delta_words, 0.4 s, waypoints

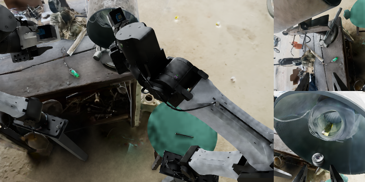R -42 424 385, -37 41 83, 88 -12 45, 42. L -253 420 392, 43 65 63, 15 63 -76, 40. Camera 785, 0 88 48, 100 0 0

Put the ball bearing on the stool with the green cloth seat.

R left 13 down 26 away 29 tipnear 2 ccw 2 tipright 6 open 1 L right 0 tipaway 0 open 1
